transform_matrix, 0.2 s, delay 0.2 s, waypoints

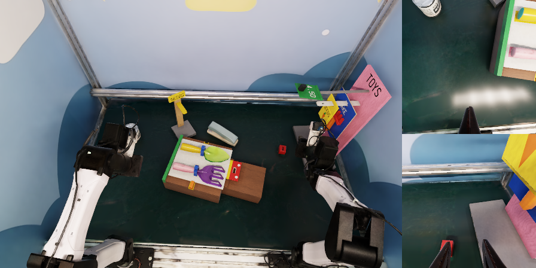R 434 -366 159, 90 -7 -43, -7 -100 0, 35. L 250 274 235, 37 -3 -93, -9 -100 -1, 0. Camera -100 17 963, 56 4 -83, 4 -100 -1
right matrix: 0.429 -0.073 0.900 0.434 -0.034 -0.997 -0.065 -0.366 0.902 -0.003 -0.431 0.159; gripper: 0.035
left matrix: 0.923 -0.088 0.374 0.250 -0.083 -0.996 -0.028 0.274 0.375 -0.005 -0.927 0.235; gripper: 0.000

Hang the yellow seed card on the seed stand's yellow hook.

right matrix: 0.365 0.087 0.927 0.402 0.025 -0.996 0.083 -0.409 0.931 -0.007 -0.366 0.289; gripper: 0.034
left matrix: 0.925 -0.091 0.370 0.251 -0.084 -0.996 -0.035 0.274 0.371 0.001 -0.929 0.235
